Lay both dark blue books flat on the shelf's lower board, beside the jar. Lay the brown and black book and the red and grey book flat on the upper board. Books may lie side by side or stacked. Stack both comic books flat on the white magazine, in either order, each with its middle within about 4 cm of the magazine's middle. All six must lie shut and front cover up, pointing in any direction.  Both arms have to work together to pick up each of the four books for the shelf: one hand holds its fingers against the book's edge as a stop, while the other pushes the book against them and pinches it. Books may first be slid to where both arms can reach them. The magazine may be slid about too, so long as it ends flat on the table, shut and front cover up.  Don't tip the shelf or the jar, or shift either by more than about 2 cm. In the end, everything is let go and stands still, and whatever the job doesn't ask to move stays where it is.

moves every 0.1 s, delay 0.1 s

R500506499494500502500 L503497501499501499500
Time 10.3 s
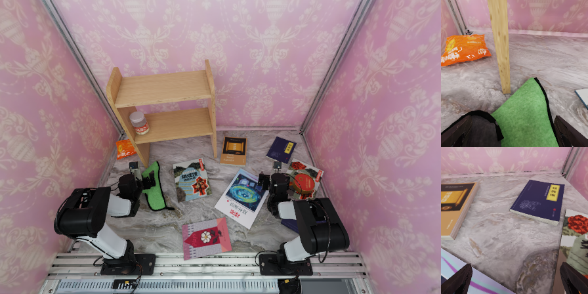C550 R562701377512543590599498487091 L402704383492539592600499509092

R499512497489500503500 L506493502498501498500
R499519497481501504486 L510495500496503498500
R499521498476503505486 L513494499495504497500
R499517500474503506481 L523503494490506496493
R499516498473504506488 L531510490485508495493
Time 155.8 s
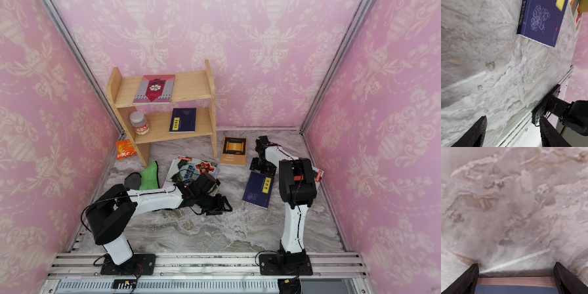C550 R553718388507598519593500463077 L506704330570571492571430492059

R500500500
R502500506
R500500504
R500500505
R503502502500499500500
R505504499499497500500
R501506496498496501500
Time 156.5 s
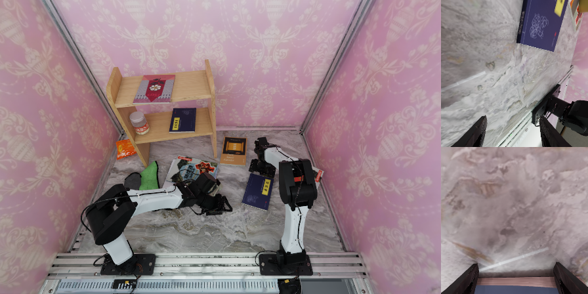C550 R552718386507598518594500465077 L506704330570571492571430492059

R497508492497495501500
R494508484496496501500
R492509476494496501500
R490509473494496502500
R488509469492495502500
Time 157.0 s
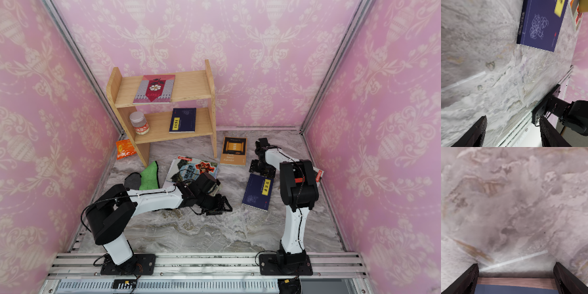C550 R552718385506598521595501468077 L506704330570571492571430492059

R484509464491493501500
R481509461491492502500
R479509456490491502500
R479509454490490502500
R479509453490490501500
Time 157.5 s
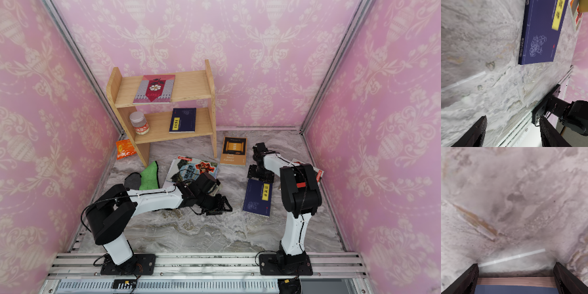C550 R548718377505598520597500474077 L506704330570571492571430492059

R480509453491490501500
R482509453491490501500
R484509454491491501500
R485509455491491501500
R486509455491492500500
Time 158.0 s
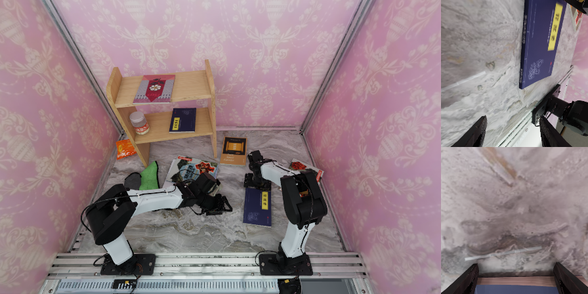C550 R542718365503598519599500483077 L506704330570571492571430492059

R488509456492493500500
R489508456492494500500
R492508460491495500500
R494508464491496500500
R496508469491497499500
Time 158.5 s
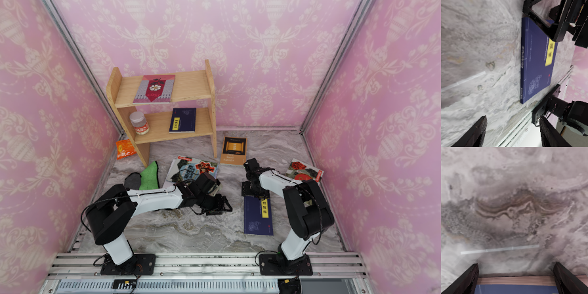C550 R538718356502598519599500490077 L506704330570571492571430492059

R498508470490497499500
R498505479492497499500
R499502487493498500500
R499501494495498500500
R500499501497498500500
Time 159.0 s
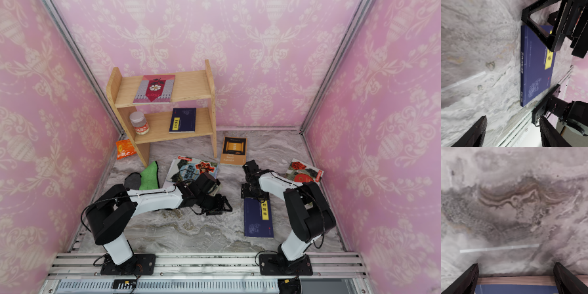C550 R538718355502598518600500491077 L506704330570571492571430492059

R499497505497498500500
R498494509
R497494509499499501500
R497495508
R497497504501500502500
